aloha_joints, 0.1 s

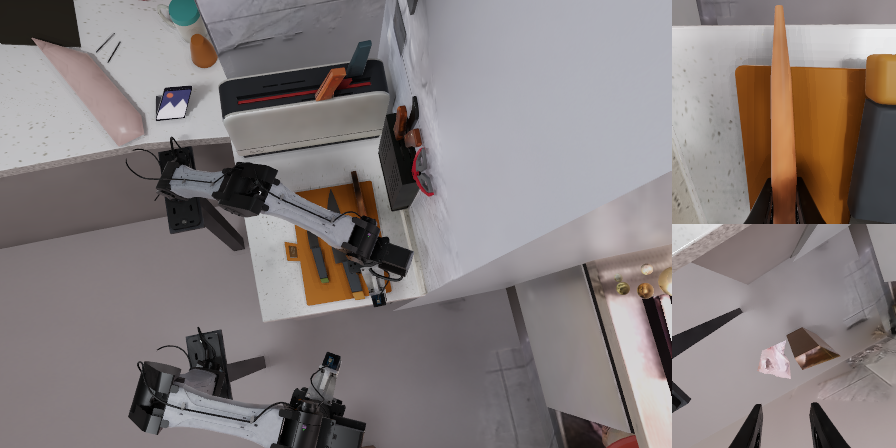R joints -25 84 75 -76 -7 -84, 249 -320 173, 14 8 -99, 86 -51 8, 36. L joints -33 138 114 -57 -2 58, 425 -39 24, 16 -6 -99, -99 1 -16, 16. Camera 302 -201 1382, 4 19 -98, 98 -20 0
[-0.573, 2.402, 1.990, -0.997, -0.034, 1.008, 0.17, -0.429, 1.458, 1.303, -1.326, -0.128, -1.472, 0.38]

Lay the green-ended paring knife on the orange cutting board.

[-0.572, 2.395, 1.980, -0.989, -0.033, 1.011, 0.02, -0.429, 1.458, 1.303, -1.326, -0.128, -1.472, 0.38]
